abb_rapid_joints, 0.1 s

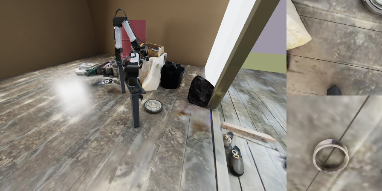R joints 69 174 67 16 1 -4, 92 -54 95, 0 0 -100, 96 -29 0, 91. L joints -34 96 35 -17 1 1, 221 159 399, 17 -12 -98, -58 -81 0, 40. Camera -146 -899 789, 29 76 -58, 94 -35 0
T_ROB_R: MoveAbsJ [69.4,173.7,67.2,16.1,0.7,-3.7], vmax, fine, tool0;
T_ROB_R: g_MoveTo 90.6;
T_ROB_L: MoveAbsJ [-34.4,96.4,34.7,-17.0,0.8,1.4], vmax, fine, tool0;
T_ROB_L: g_MoveTo 39.7;

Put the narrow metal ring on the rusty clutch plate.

T_ROB_R: MoveAbsJ [69.8,174.7,67.3,16.8,0.6,-4.5], vmax, fine, tool0;
T_ROB_R: g_MoveTo 91.8;
T_ROB_L: g_MoveTo 40.5;
